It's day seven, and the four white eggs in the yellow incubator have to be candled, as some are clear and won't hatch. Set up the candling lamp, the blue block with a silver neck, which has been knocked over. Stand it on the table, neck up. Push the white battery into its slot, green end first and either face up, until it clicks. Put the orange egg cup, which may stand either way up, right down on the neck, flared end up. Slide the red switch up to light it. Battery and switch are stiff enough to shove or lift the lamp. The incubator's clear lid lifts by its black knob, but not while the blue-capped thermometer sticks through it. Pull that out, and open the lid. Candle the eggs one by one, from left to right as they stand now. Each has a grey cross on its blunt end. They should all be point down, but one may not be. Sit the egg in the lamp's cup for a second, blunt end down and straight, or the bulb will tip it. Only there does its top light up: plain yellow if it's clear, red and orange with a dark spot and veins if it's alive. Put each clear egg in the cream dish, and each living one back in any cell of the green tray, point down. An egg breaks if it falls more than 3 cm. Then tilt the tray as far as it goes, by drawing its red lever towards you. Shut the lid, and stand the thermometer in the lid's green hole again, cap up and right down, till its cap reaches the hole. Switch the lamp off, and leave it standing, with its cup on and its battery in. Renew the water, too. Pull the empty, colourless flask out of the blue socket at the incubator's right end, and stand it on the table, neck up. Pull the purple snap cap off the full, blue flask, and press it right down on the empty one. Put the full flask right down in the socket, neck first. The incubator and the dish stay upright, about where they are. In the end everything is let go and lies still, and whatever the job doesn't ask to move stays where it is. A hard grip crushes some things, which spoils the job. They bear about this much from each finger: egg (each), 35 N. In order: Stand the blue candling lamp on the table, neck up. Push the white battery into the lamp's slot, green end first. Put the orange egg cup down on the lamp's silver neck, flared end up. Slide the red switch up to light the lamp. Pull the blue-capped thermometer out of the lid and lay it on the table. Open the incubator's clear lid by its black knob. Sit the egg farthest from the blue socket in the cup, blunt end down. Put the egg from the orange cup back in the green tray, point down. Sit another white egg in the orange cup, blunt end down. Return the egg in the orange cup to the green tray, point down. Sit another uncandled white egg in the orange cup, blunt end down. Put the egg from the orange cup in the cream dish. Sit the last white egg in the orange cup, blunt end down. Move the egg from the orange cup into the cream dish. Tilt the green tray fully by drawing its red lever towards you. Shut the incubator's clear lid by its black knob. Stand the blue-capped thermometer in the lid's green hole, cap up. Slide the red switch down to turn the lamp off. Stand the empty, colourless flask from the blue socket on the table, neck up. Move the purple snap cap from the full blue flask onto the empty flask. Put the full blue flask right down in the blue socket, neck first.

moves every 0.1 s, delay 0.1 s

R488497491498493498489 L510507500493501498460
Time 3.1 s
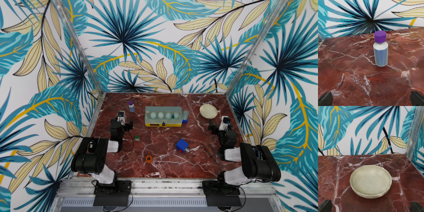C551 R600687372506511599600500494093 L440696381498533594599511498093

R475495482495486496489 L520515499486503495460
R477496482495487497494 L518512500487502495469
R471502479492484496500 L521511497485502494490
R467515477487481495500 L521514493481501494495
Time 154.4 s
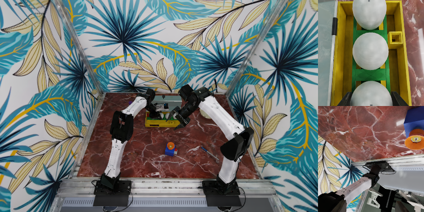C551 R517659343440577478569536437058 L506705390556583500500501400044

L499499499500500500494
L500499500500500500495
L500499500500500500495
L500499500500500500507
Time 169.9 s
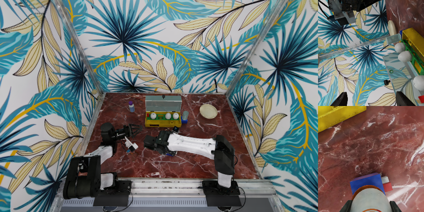C551 R521693329529585545587496451044 L477672347593502538488596525058

hold
hold
hold
hold
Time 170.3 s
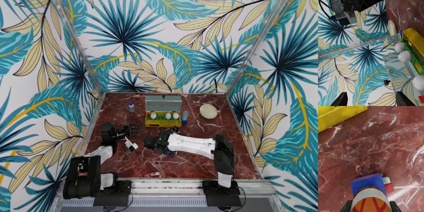C551 R521693330528585545587497451044 L477672347593502538488596525058

hold
R500500499500501500514
R500500499500501500512
R500500499500501500507
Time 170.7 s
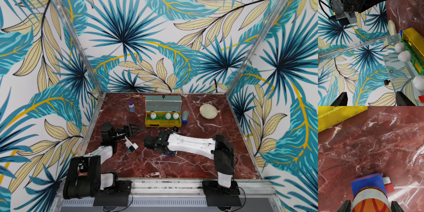C551 R521693330528585545587497451056 L477672347593502538488596525058

hold
hold
hold
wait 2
R500498500
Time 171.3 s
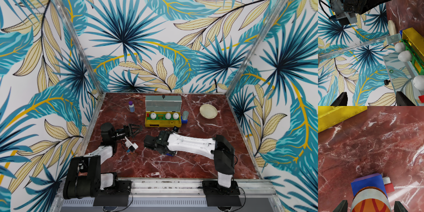C551 R521693330528585545587497451056 L477672347593502538488596525058

R500496501500499500500
R500496501
R500496501
R499496500
R500496500
R500496501
R500496501
R499496500
R499496500
R499496501
R499497501
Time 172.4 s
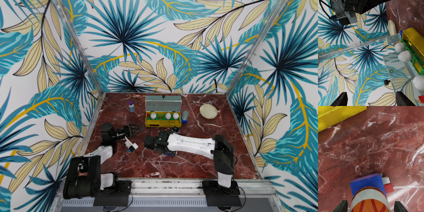C551 R521693330529585545587496451056 L477672347593502538488596525058

R499497501
R500498500
R500498500
R500498500
R500498500
R500498500
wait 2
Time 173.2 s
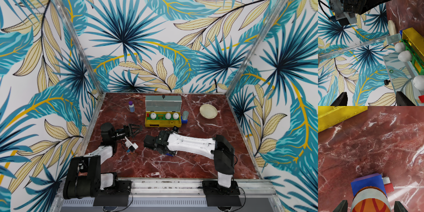C551 R521693330528585545587497452056 L477672347593502538488596525058

hold
hold
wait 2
R500500500500500500495
R500500500500500500495
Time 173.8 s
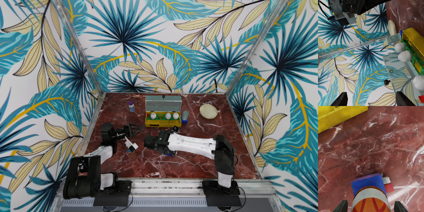C551 R521693330528585545587497451054 L477672347593502538488596525058

R500500500500500500494
R500500500500500500494
R500500500500500500494
R500500500500500500494
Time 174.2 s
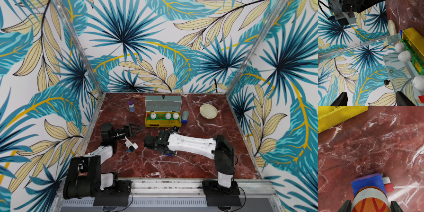C551 R521693330528585545587497451045 L477672347593502538488596525058

R500500500500500500494
R500500500500500500494
R500500500500500500495
R500500500500500500495
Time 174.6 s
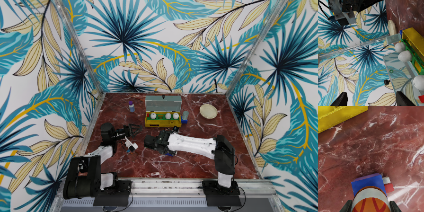C551 R521693330528585545587497451044 L477672347593502538488596525058

R500500500500500500507
hold
hold
hold
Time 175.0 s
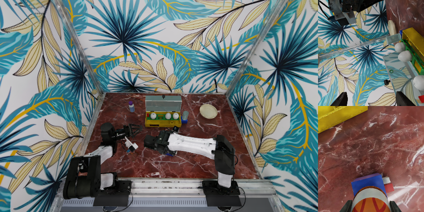C551 R521693330528585545587497451044 L477672347593502538488596525058

R501488500
R501477500
R505473500494502503500
R511475498488504505500
R516487495482505507500
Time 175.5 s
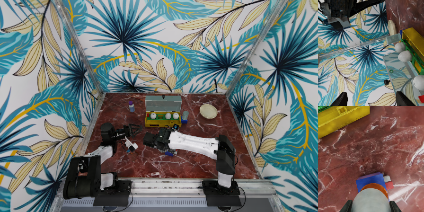C551 R521686331526587542587499450044 L477672347593502538488596525058

R517498492478505509500
R511505489476504511500
R507509486475504513500
R503510485476503514500
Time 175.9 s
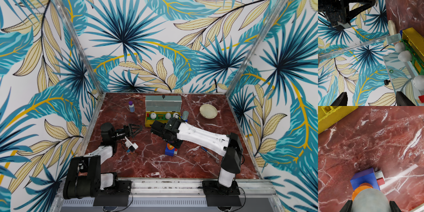C551 R526683331518595524582498443044 L477672347593502538488596525058

R500509484476503515500
R495506485477503518500
R492504486478503519500
R490502487479503521500
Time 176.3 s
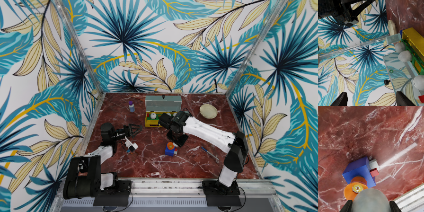C551 R529684329506600502579497438044 L477672347593502538488596525058

R487500487480503522500
R485498489481504523500
R483496490482504524500
R483495491484503523500 L513502493499505499500
